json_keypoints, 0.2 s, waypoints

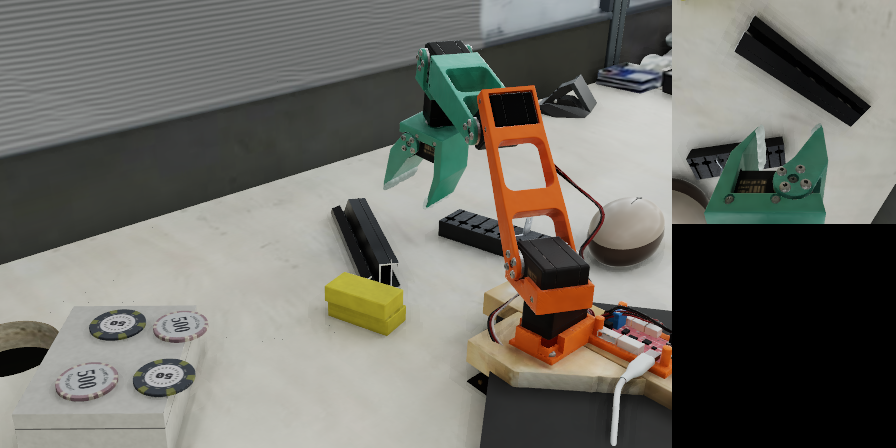R 115 -206 65, 6 -17 -98, 85 -51 14, 37. Camera 20 499 352, 22 -88 -42, -97 -24 -1
{"arm": {"points": [107.1, -185.4, 183.4, 90.5, -191.4, 61.3, 139.0, -220.2, 69.4]}}

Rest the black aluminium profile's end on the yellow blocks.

{"arm": {"points": [116.9, -180.2, 181.8, 100.5, -191.5, 60.2, 151.6, -212.8, 68.2]}}
